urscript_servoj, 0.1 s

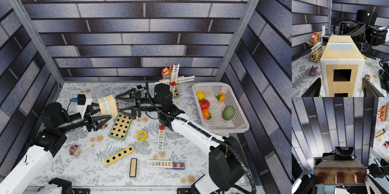R joints 33 88 66 21 -54 96, 290 47 333, 5 100 -1, -12 -1 -99, 77. L joints -14 55 45 4 50 -3, 260 105 320, 43 -90 -7, -89 -43 14, 66. Camera -120 -59 874, 64 0 -77, 0 -100 0
servoj([0.5814, 1.5305, 1.1531, 0.3629, -0.9423, 1.6724]) # right
rq_move(43) # right
servoj([-0.2475, 0.9562, 0.7801, 0.0670, 0.8758, -0.0536]) # left
rq_move(75) # left

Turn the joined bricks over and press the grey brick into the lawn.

rq_move(158) # right
servoj([-0.2548, 0.9610, 0.8117, 0.0810, 0.8509, -0.0596]) # left
rq_move(74) # left
